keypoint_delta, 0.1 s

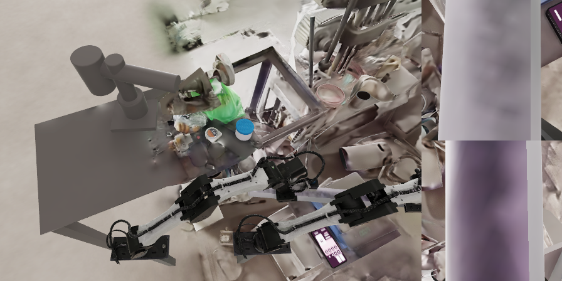R 753 911 266, 47 88 11, -5 15 -99, 56. L 308 916 295, 53 84 -4, -7 -1 -100, 55. Camera 967, -1 86 50, 100 1 0

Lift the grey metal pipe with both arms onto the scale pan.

R503496499508500461512488542 L499496503509497539503497459
